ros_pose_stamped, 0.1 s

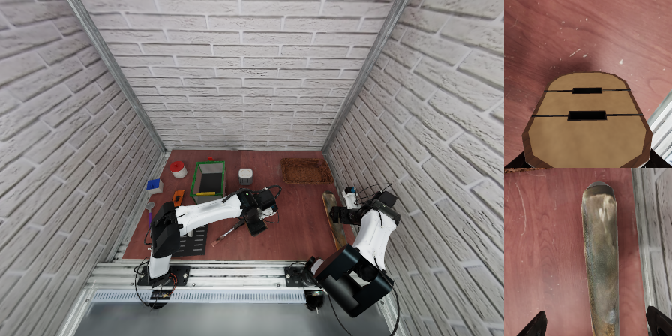R 218 -468 142, 42 -2 -91, -6 -100 0, 95. L 190 -78 91, 1 -15 -99, -90 -42 5, 72. Camera -52 -55 810, 62 -1 -78, 0 -100 1
right_pose: {position: {x: 0.2176, y: -0.4684, z: 0.1418}, orientation: {x: 0.977, y: -0.029, z: 0.213, w: 0.006}}
right_gripper: {position: 0.0946}
left_pose: {position: {x: 0.1900, y: -0.0777, z: 0.0907}, orientation: {x: 0.843, y: -0.533, z: 0.045, w: 0.060}}
left_gripper: {position: 0.0719}

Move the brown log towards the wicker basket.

right_pose: {position: {x: 0.2176, y: -0.4686, z: 0.1420}, orientation: {x: 0.977, y: -0.029, z: 0.213, w: 0.006}}
right_gripper: {position: 0.0942}
left_pose: {position: {x: 0.2313, y: -0.1107, z: 0.1241}, orientation: {x: 0.820, y: -0.523, z: 0.160, w: 0.166}}
left_gripper: {position: 0.0656}
